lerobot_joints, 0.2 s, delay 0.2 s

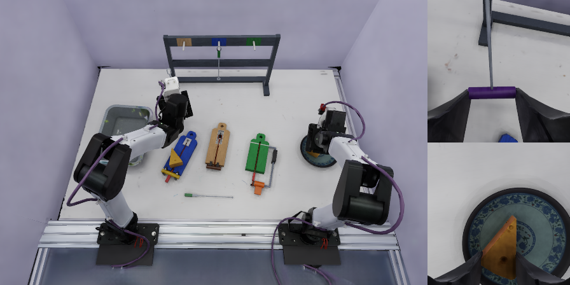R joints -12 84 43 -17 -1 -2, 310 -364 41, 52 -11 -85, -17 -98 2, 41. L joints -27 99 56 16 -32 -22, 449 153 116, 91 11 -41, 17 -98 11, 55. Camera -148 8 966, 46 1 -89, 0 -100 -1
{"right_j1.pos": -11.8, "right_j2.pos": 83.9, "right_j3.pos": 43.0, "right_j4.pos": -16.6, "right_j5.pos": -0.8, "right_j6.pos": -2.0, "right_grip.pos": 48, "left_j1.pos": -27.2, "left_j2.pos": 99.5, "left_j3.pos": 56.3, "left_j4.pos": 16.3, "left_j5.pos": -31.6, "left_j6.pos": -21.7, "left_grip.pos": 64}

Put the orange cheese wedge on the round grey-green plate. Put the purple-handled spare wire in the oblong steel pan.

{"right_j1.pos": -11.7, "right_j2.pos": 84.6, "right_j3.pos": 43.8, "right_j4.pos": -16.3, "right_j5.pos": -1.8, "right_j6.pos": -2.3, "right_grip.pos": 0, "left_j1.pos": -23.7, "left_j2.pos": 101.0, "left_j3.pos": 69.9, "left_j4.pos": -19.5, "left_j5.pos": -24.0, "left_j6.pos": -35.7, "left_grip.pos": 18}
